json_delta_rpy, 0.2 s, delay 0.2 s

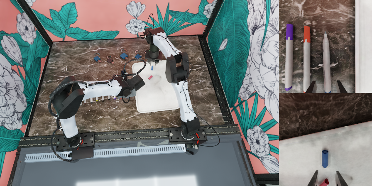R 457 -158 51, -2 0 -100, -21 -98 0, 25. L 267 21 48, 49 7 -87, 11 -99 -1, 29. Camera -193 -45 888, 47 -1 -88, -6 -100 -2

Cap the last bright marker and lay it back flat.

{"right": {"position": {"x": -0.7, "y": -1.4, "z": -9.0}, "rotation": {"roll": 0.1, "pitch": 0.4, "yaw": 0.3}, "grip": 0.29}, "left": {"position": {"x": 8.3, "y": 1.2, "z": -9.2}, "rotation": {"roll": -0.1, "pitch": -0.1, "yaw": 0.3}, "grip": 0.33}}
